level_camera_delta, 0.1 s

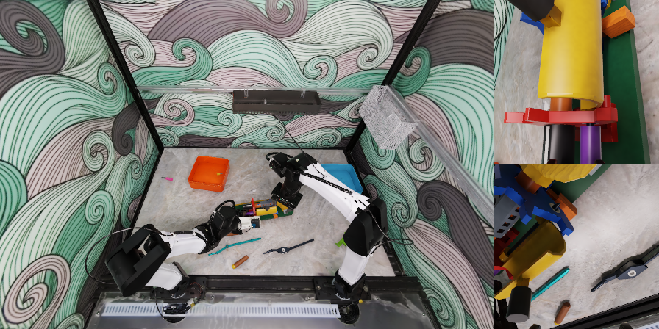R 141 716 388, -13 99 -9, 83 6 -55, 49. L 2 802 401, 58 49 65, 15 72 -68, 25. Camera 887, 0 76 65, 100 -1 0

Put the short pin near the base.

R536490491507498500501 L485505485498500503499
